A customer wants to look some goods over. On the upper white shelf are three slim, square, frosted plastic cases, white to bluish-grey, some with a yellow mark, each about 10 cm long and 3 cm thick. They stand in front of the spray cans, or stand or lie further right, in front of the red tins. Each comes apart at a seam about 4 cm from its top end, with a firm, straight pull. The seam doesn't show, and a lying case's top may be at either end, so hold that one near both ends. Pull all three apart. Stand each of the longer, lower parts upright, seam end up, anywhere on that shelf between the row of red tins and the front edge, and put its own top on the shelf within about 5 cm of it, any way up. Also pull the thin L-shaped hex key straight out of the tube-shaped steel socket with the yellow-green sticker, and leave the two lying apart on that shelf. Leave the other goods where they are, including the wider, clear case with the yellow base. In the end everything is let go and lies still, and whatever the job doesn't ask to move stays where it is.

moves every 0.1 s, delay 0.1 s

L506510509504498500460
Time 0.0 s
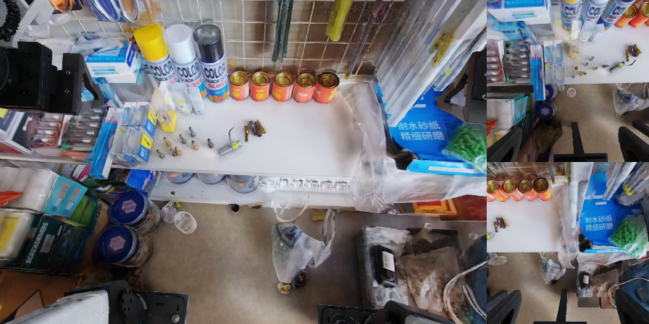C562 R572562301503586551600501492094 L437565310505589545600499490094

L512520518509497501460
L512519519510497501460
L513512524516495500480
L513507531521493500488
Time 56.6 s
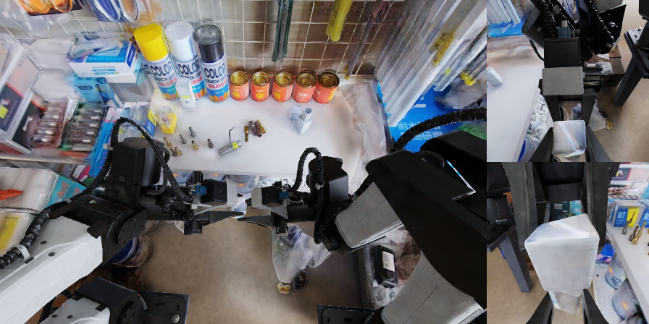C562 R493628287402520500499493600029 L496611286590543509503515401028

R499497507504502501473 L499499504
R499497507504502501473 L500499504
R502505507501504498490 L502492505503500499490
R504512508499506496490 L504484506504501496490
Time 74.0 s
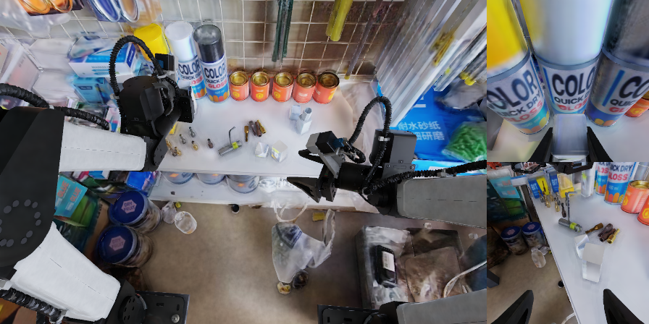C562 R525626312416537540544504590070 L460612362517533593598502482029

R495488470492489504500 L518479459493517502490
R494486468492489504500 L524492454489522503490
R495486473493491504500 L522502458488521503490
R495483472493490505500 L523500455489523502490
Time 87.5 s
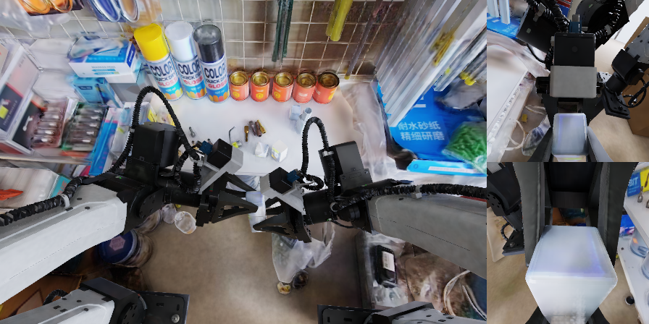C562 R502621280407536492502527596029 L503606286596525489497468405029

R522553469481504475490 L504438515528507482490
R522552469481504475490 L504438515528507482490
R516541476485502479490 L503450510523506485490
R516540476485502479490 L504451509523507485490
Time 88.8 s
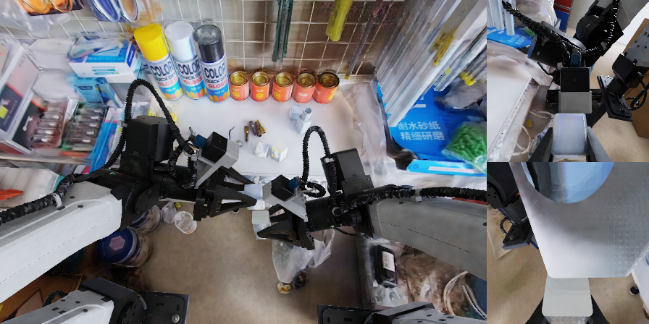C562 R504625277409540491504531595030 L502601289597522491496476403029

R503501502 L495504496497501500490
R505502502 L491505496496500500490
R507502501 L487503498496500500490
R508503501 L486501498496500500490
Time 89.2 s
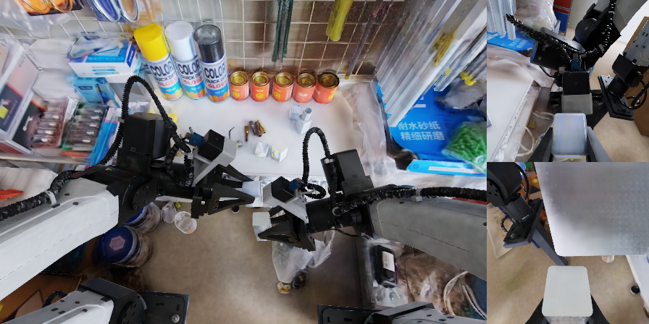C562 R504625277409541491504530595030 L501601289597523491497476403029

R508503500 L488500497497501500490
R507502500 L489502495496502499490
R507502500 L489503494495502499490
R507502501 L488504495494501499490
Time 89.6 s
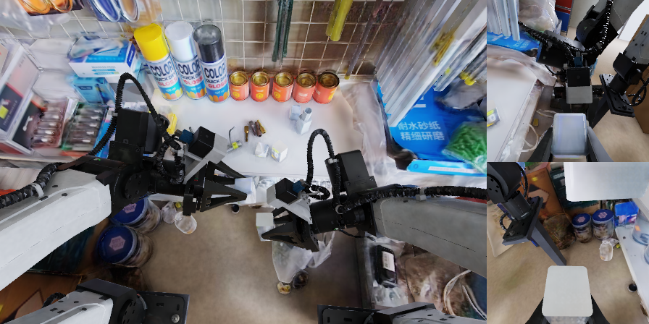C562 R506626277409541492505529596030 L498600290597523492497479402029

R507502501 L489504494493501499490
R505502501 L491505494493501499490
R504500502 L494504494493501499490
R502500503 L496504494493501499490
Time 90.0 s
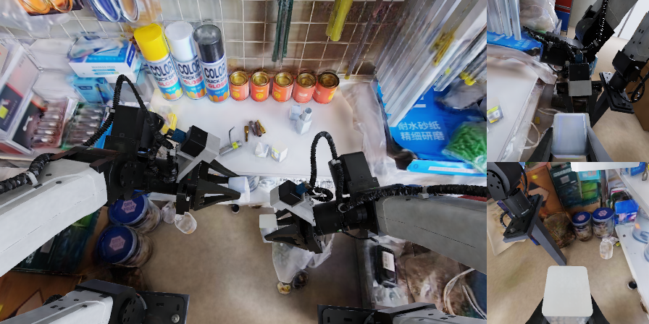C562 R507626276409542492505529596030 L496600290597524492497479402029

R502499503 L497504495493501498490
R502499504 L497503496493500498490
R502499504 L498503497493500498490
R502499504 L498503497494500498490
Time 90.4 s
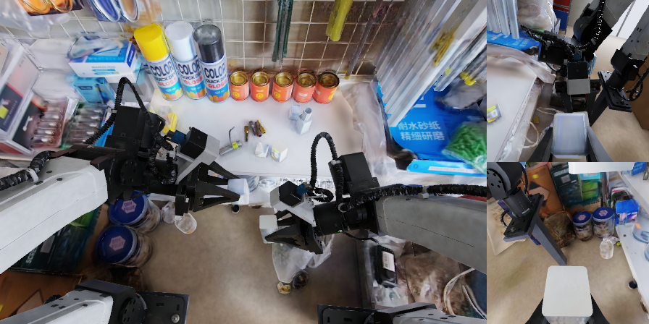C562 R507626276409542491504529596030 L496600289597524491496479402029

R502499504 L497503497494500498490
R502499504 L497503497494500498490
R502499504 L497503497493500498490
R501499504 L497503497493500499490
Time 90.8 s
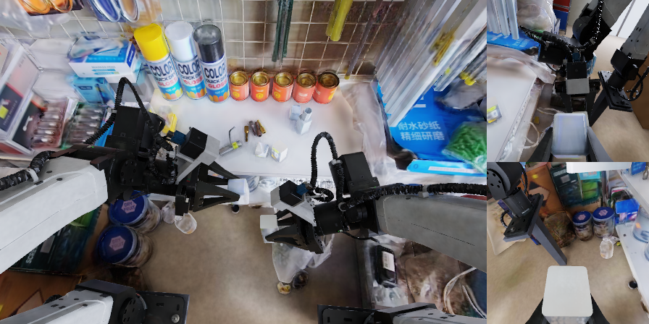C562 R508627277409542492505530595030 L496600289597524490495480402029

R500499502 L498503497493500499490
L498502497493499498490
L498503497493499498490
L498503497493499499490
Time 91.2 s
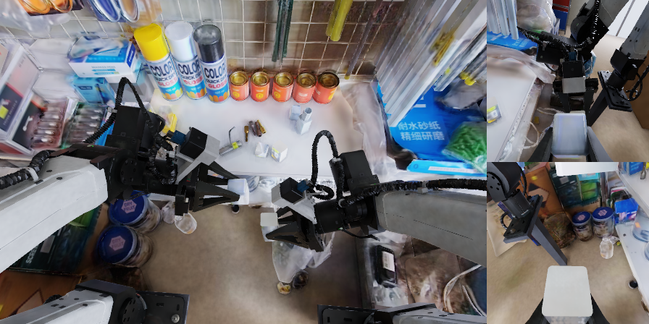C562 R508626277409541491505531595030 L496600289597524490495479402029

R510495504502505500490 L502503502497497501490
R520491507504511500490 L507503507501495503490
R531485511507517499490 L511501509502492502490
R536482508508519499490 L513502509500490502490
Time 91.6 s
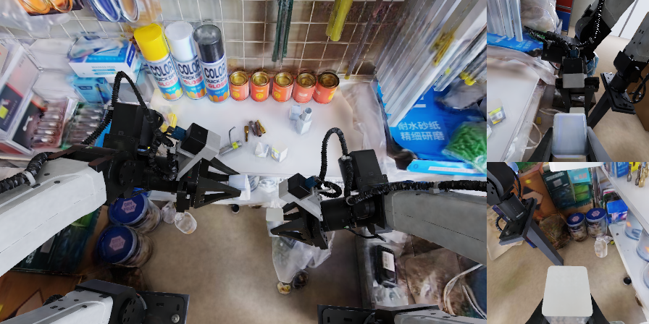C562 R513624281409541503515527595030 L497598291597525494498482402029

R525489501504512499490 L508505508498491502490
R525492500503512499490 L511505515497488502490
R527492500503514499490 L515506519498484503490
R522492499503512499490 L513508514498486503490
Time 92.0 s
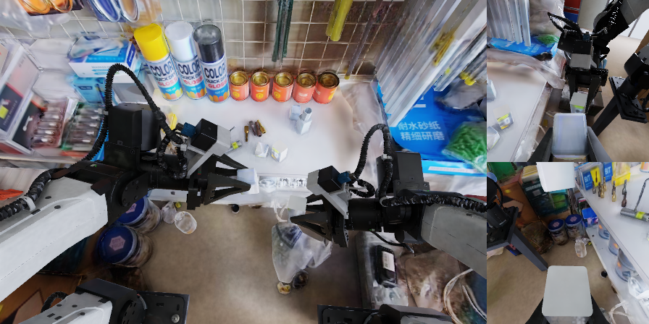C562 R522620284411541519530522593030 L501598293597525500504483402029

R524489501504513499490 L516505520499482503490
R527489501504515499490 L520503528501477503490
R522492500503512500490 L516505523500480502490
R523490501504513499490 L516507527500477502490
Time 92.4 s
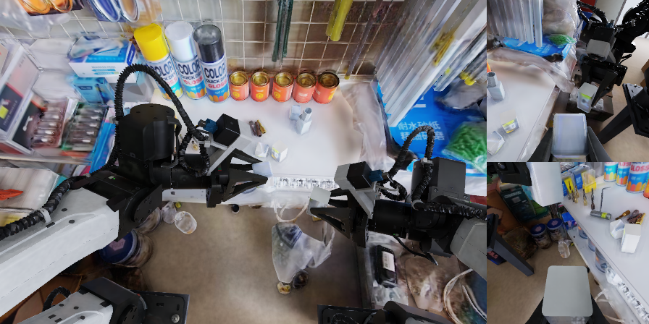C562 R532615288416540537546516587030 L508597296595528511516484403029

R525489502504514500490 L517510533500474503490
R521491502504512500490 L513512528500478503490
R523488504505513500490 L516514531500476503490
R526487506506514500490 L517510537502473503490
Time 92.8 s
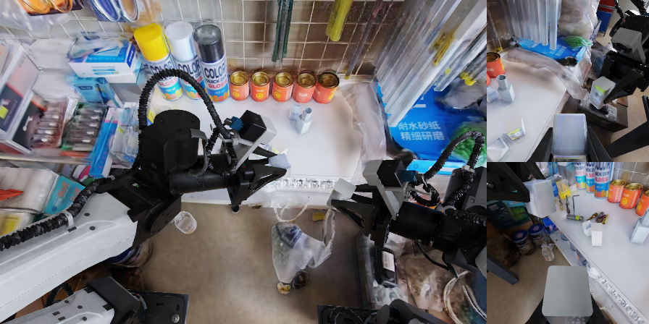C562 R541611290424538552560511579030 L515599301591531527533486407029

R522489505505512500490 L514507532502477502490
R525486507506514499490 L517504536504475501490
R528484509506516500490 L519501542506471500490
R523486509505513499490 L516500537506476500490
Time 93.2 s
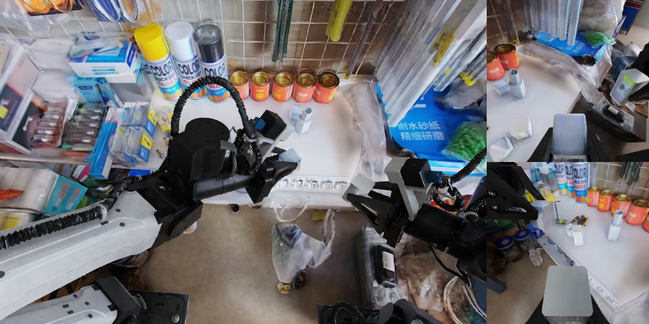C562 R550608291434536566572508569030 L522603307583536543550488414029

R526486510506514499490 L517503537506475499490
R528485512507515499490 L516505541506471498490
R527486511507514499490 L515505538506474498490
R527485511507515498490 L516510534506474498490
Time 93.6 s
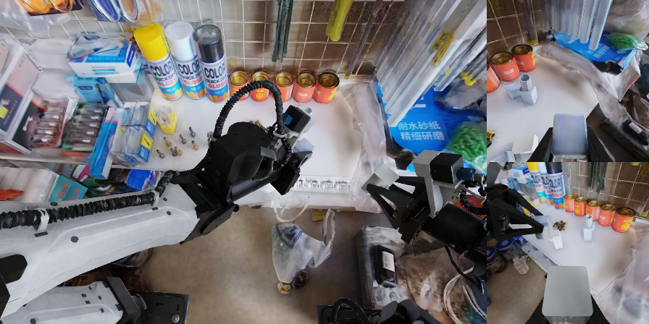C562 R557604294443533575581505559030 L529607313574538555562492422029

R528486511507515499490 L514511537506472497490
R528487510507515498490 L515511537506473497490
R529487511507515498490 L515516535506473497490
R527488511506514497490 L513518534506473496490
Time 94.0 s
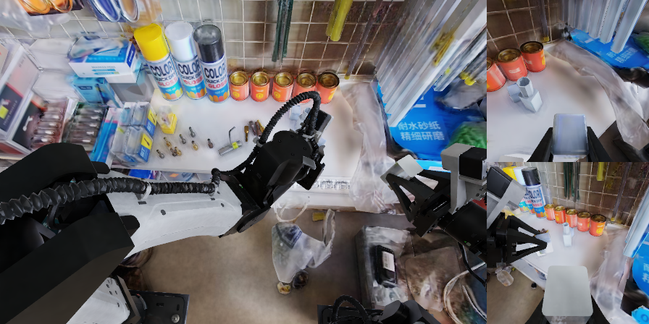C562 R564600296454528584588503547030 L536613320562538569575496434029

R527488510506514496490 L513520533506473496490
R521491508505511496490 L510526530505474499490
R515495506504509495490 L507530528505475501490
R510498504502507495490 L505533527504475503490
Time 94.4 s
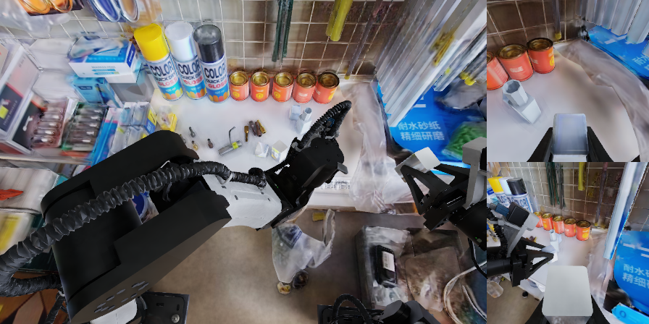C562 R570597298461524589592503540030 L544621327548536580586499449029

R509499503502506495490 L501531522504479500490
R508499503502505495490 L497527516504483498490
R508499503502505495490 L491525510503488498490
R507500502501505495490 L491521508503490497490
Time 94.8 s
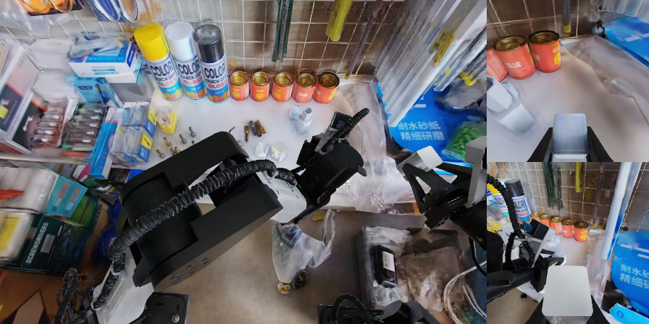C562 R570597299462524589592502539030 L548629333535535587592502462029

R507500502501505495490 L492517507503492497490
R507500502501505495490 L493516507503493497490
R507500502501505495490 L494513506503494497527
R507500502501505495490 L493511505502494498527
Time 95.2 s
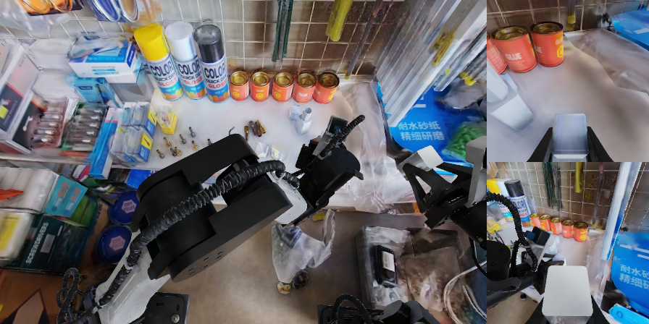C562 R570597299462524589592502539030 L548632334534533588593501463030

R507500502501505495490 L492511504502494499523
R506501502501504496490 L492510504502494499500
R505501502501503497490 L492510504502494499500
R503501502 L492510504502494499500
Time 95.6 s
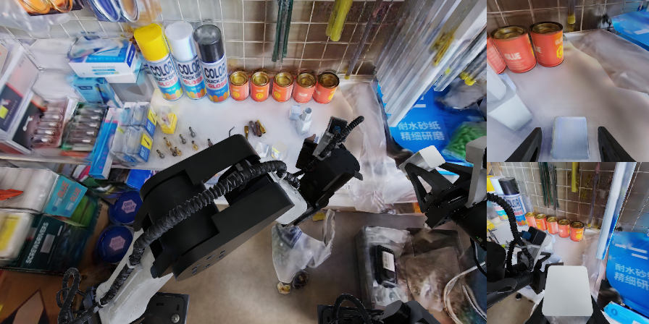C562 R571597299466525591593499536030 L548632334534533588593501463055

R495507507496503498490 L492510504501494499500
R488513513491506497490 L492509503501495499500
R483517516488508496490 L490498492501496500500
R486519517488512496490 L486489480501497501500
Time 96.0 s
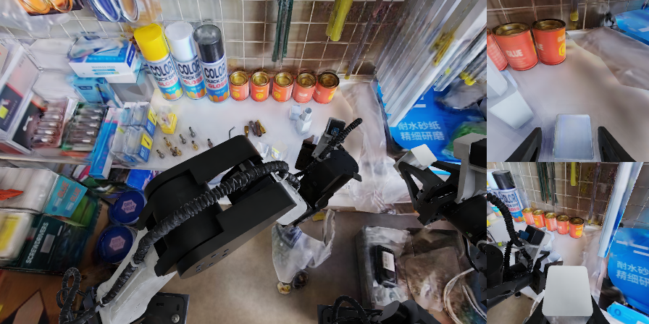C562 R568599301467530590594499535030 L547633334533532589594501465055

R494518515490515496490 L477481473500498503495
R498516514492516496490 L470469471499500503495
R501511513495516496490 L469460478500500503500
R502507514498515496490 L463462487498501505500
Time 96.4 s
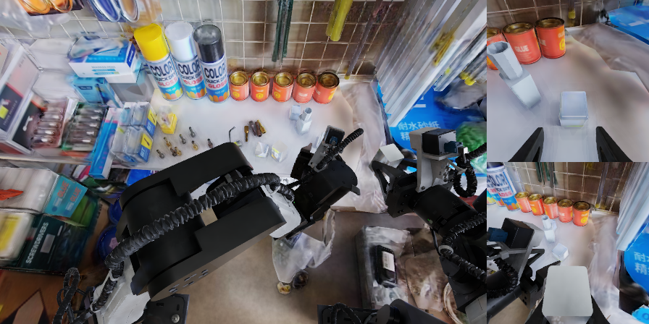C562 R561607305475543587596500527030 L542626326534533588593503463051

R502506514500514495490 L459472491496503509500
R501505515501514495490 L455481492493506513500
R503501513502511496490 L463493496494505513500
R503501514502512497490 L462495497493506513500
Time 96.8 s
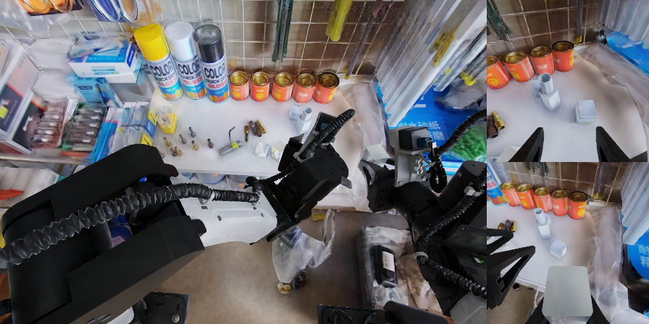C562 R558610307483547587598498520030 L534614324536535586592503460051

R502501515504513497490 L460497494492508513500
R497503516504512497490 L453494492491510514500
R501500513504511497490 L463494494494507511500
R502496515506512497490 L464498493493509510500
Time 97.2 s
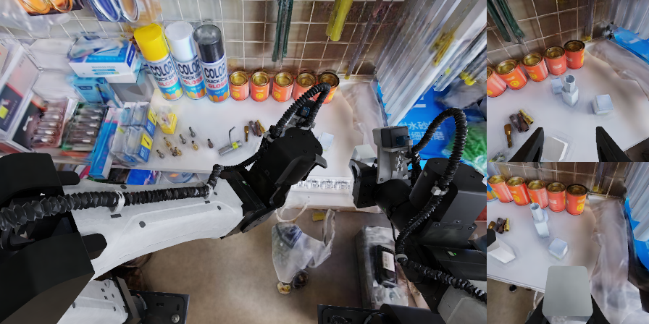C562 R555615309490550586599497513030 L523606325538541583589507455051

R500496516508513497490 L461507490491511512500
R495500517508513497490 L450507490490512513500
R500497514508512498490 L461505491493509510500
R501493516510513499490 L464508489493511508500
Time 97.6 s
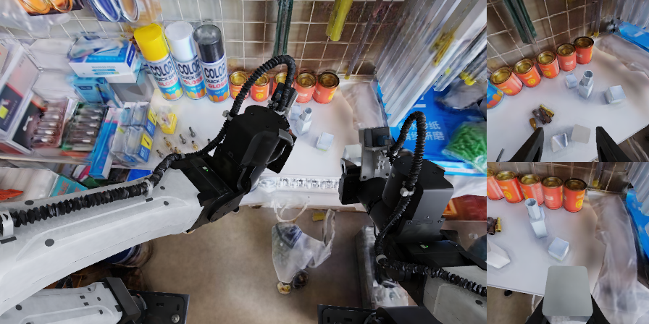C562 R553618312497551586600494507030 L513603325541547578586510449051

R500492518512514499490 L462517488491513508500
R495496517512513499490 L454520489490514508500
R495497517513515500490 L453519490492514505500
R496493518515516501490 L458521487494516503500
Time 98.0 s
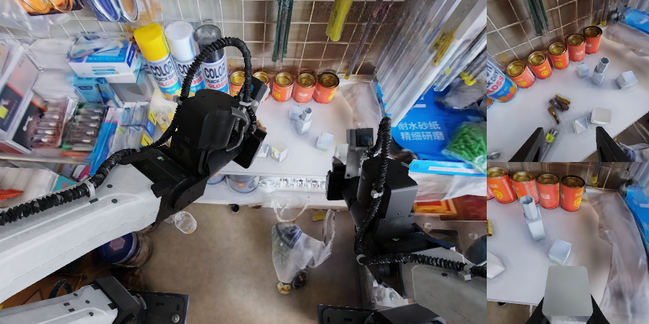C562 R550622315505549587600492500030 L500603326544553573581510443051

R497490518515515502490 L466524485495516502500
R497488518517515503490 L468524485496516500500
R496487518518515504490 L472520486498517498500
R494488518517514504490 L473517487500516497500
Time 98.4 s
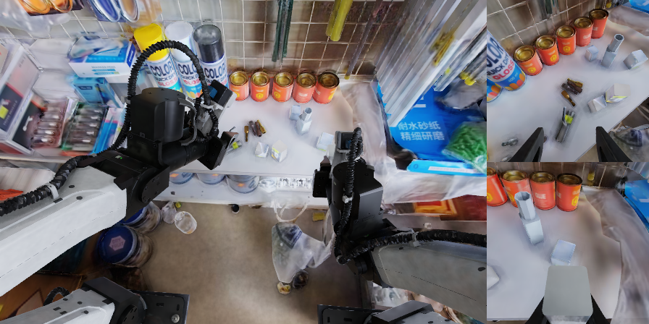C562 R547627318514544589599491489030 L485609326551556565575507435051

R497482516516512504490 L485511488501513497500
R496480519518512505490 L500511492502512498500
R494483519518512505490 L507512497502510498500
R492491518516511505490 L506515502502508498500
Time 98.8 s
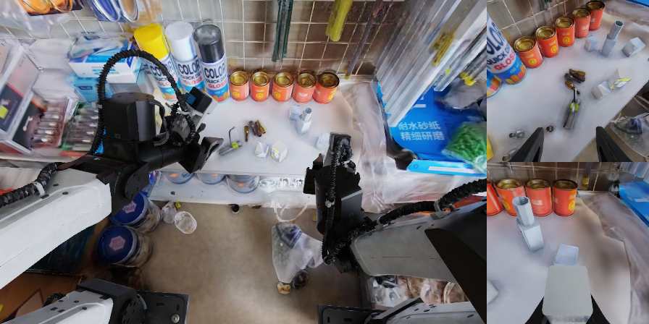C562 R544628321521537591598493480030 L482611326558555561570506429051

R494489514514510505490 L503516502501505498500
R498487512513508505490 L501510500502503499500
R500489509511507504490 L500505498502503499500
R501495507509505502490 L499506496
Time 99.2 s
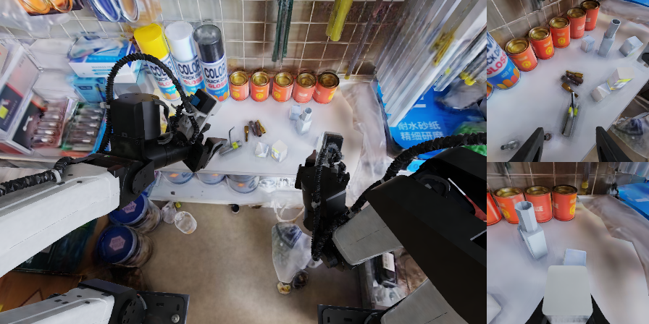C562 R543629323524531592597498475030 L483613327560554560568506427051

R500498506507504502490 L498508495
R499498506507504502490 L498508495
R499495506507504502490 L498508496
R499494506506504501490 L497508496
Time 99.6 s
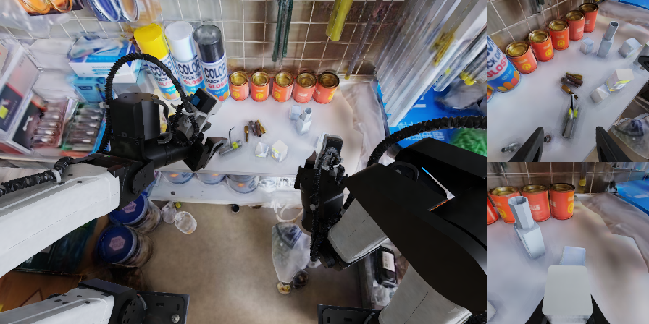C562 R543631323525530592597498474030 L483612327560553559567506426051

R499492505506503501490 L497509496
R498492505505503501490 L497509496
R499494504505503501490 L498509496
R499495504504503500490 L498509495
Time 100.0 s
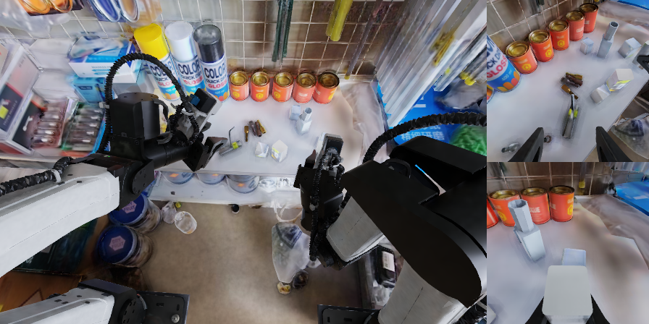C562 R543631324525529592596499474030 L483612327560553559567506426051

R499495503504503500490 L498509495
R499495503504503500490 L498509495
R499495503504502500490 L497509495
R499495503504502500490 L497509495
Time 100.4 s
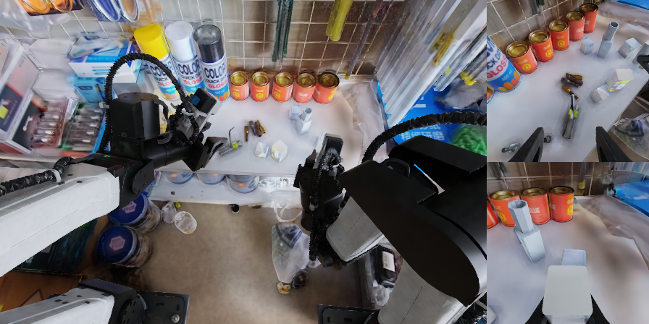C562 R543631324526528592596499473030 L483612327561553559567506426051

R499495503504502500490 L498508496
R499495503503502500490 L498507496
R499496503503502500490 L498508496
R499496503503502500490 L498508496
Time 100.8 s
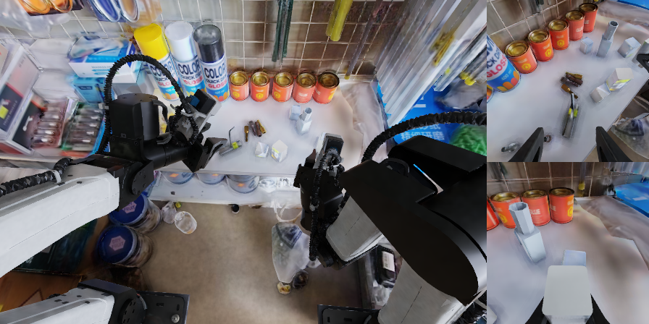C562 R543630324526528593596500473030 L483613327561553559567506426051

R499496503503502500490 L498507496
R499496503503502500490 L498508496
R499496503503502500490 L498508496
R499497502503502500490 L498508496
R500497501 L498508496
R500498501 L498508496
R501498501 L498507497
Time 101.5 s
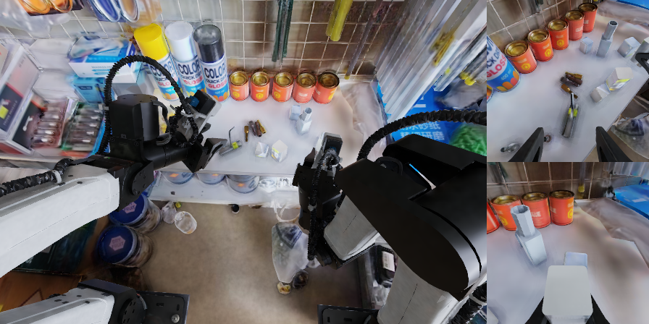C562 R543630325526526593596501472030 L483613327561553559567506426051

L499503498
hold
hold
hold
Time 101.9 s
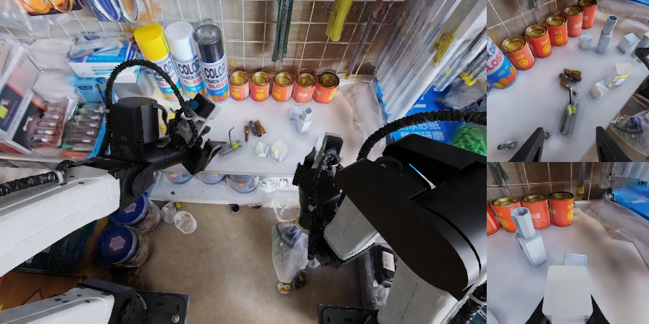C562 R543630325527526593596501472030 L482615326561554558566505425051

R500502500 L508506505500496500500
R500505500 L515512511499491500500
R500507500 L520513519500490499500
R500508501 L521508525501491498500
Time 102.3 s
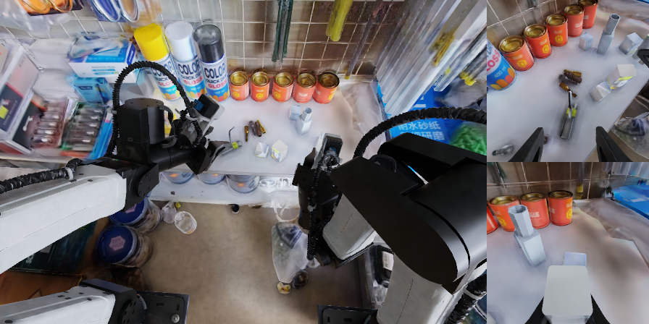C562 R543631325527526593596500472030 L485617327560554559567505426051

R499506502 L514501527503491498500
R499505502 L512493528505492498500
R500506501 L510485524506494498500
R501509500499500499490 L508483520506495498500
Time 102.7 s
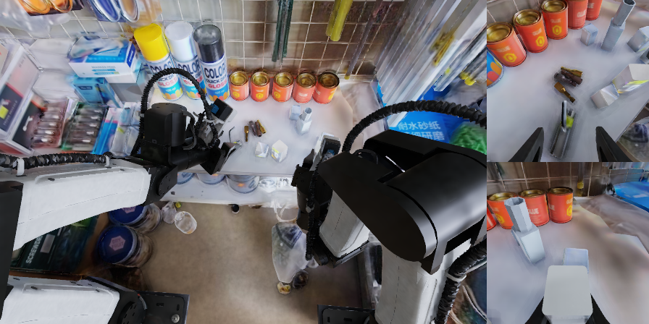C562 R543633326528524593596502471030 L489623331558556560570504428051

R500509499498500499531 L505485515504495498460
R500509498497500498532 L504487512503496498460
R501509497496499498527 L504489511503496498468
R501507497496499498500 L505489511503496499489
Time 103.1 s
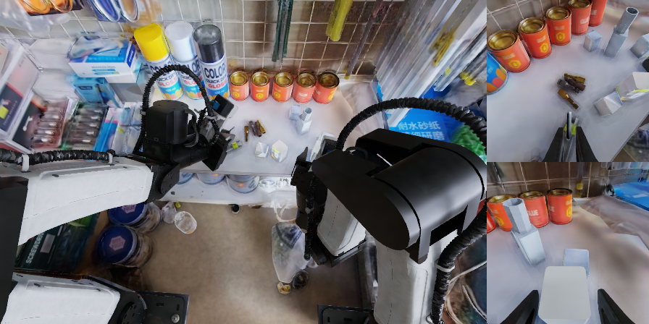C562 R543633326528523593596502471060 L490622332558554561571505429004

R500506497497499498500 L504489511502497499500
R500506497497499498500 L504490510502497499500
R500506497497499498500 L504490510502497499500
R497500486497499498500 L504490510502497499498
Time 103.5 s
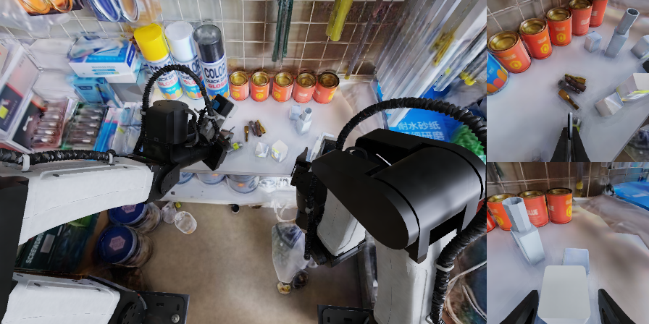C562 R543633326528523593596502471060 L490622332557554562571505430003

R494493474497499499500 L505490510502497499498
R494485465496499499500 L504490510502497499498
R498475464497501500500 L504489510502497499498
R505476474495502500500 L504484508502497499498
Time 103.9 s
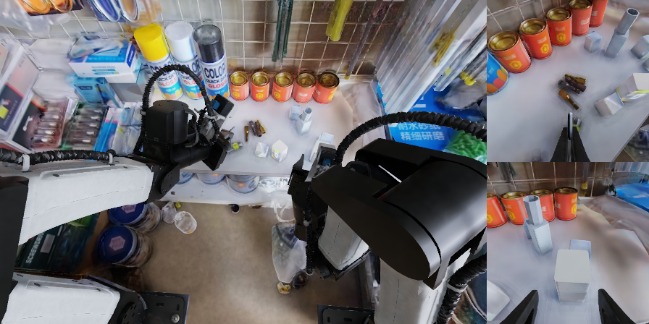C562 R539628319525523594597503474060 L490622332557554562571505430003

R512485480491502499500 L503479506502498499498
R516495484487501497500 L502474505
R517501484485500496500 L502469503501499499498
R516505484483499495500 L502464503
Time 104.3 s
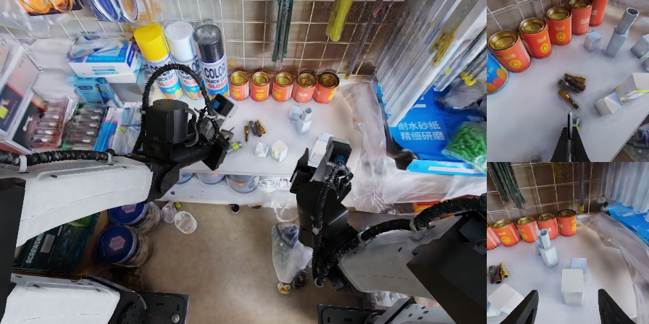C562 R540616316524522594596507473060 L490620332557554561571505430003

R516506485483498496500 L502464501
R514504487483497496500 L502474500
R512500489483496497500 L502482499
R511494491484496498500 L503486500
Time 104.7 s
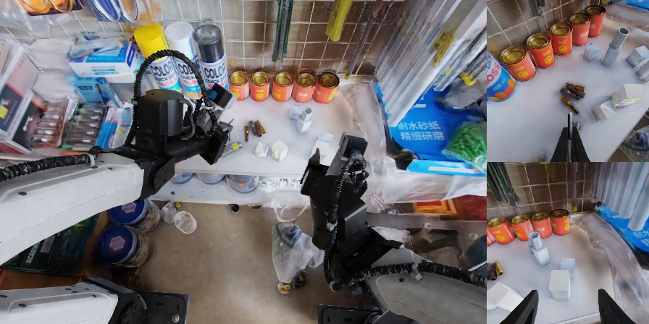C562 R544612313525530592596503473060 L490615332558553562571505430003

R511491490484496499500 L503486501
R512490489482495499500 L503484503
R513490487481495499500 L504483503
R514487486480494499500 L504483503
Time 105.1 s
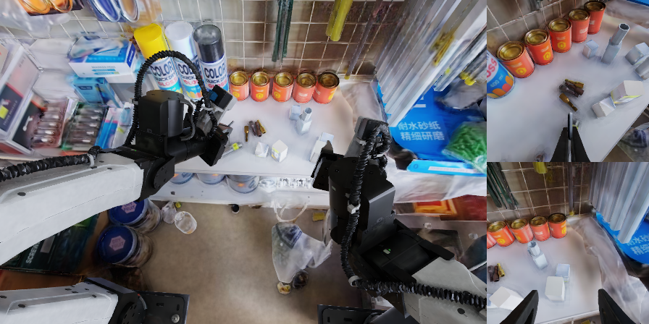C562 R547604312523536590597503474060 L489616332557554561571505430003

R515485484479493500500 L504483503
R517482482478493500500 L504483503
R517480481477492500500 L504483503
R509492481480492500500 L502484504
